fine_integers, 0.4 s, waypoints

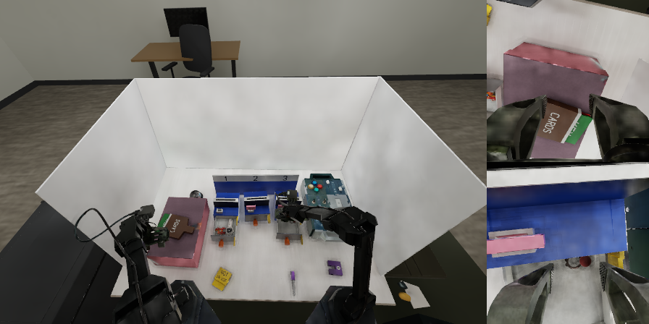R 393 -164 64, 32 -19 -93, -14 -98 15, 45. L 180 406 227, 9 1 -100, -18 98 -1, 50. Camera -123 36 1010, 69 4 -72, 3 -100 -3
39300,-16413,6372,29233,-1766,5059,4539,18012,40587,22693,-2805,30403,7,4961

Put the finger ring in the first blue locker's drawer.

39417,-16787,3796,29194,-1831,5029,4622,18009,40572,22675,-2802,30415,-18,4954
